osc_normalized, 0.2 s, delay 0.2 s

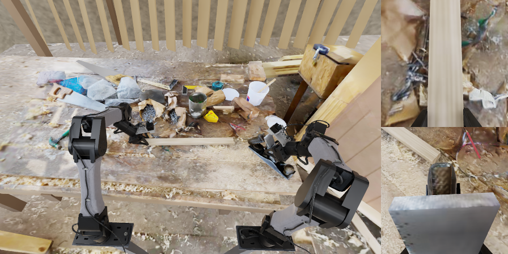R 333 -376 136, 51 40 -76, 66 -75 4, 55. L 433 218 23, 2 -58 -82, -100 -5 1, 35. Camera -125 -8 817, 64 0 -77, 2 -100 2

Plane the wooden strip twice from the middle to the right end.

[0.048, 0.063, 0.020, -0.013, -0.006, 0.005, 0.69, 0.000, 0.000, 0.000, 0.000, 0.000, 0.000, 1.00]
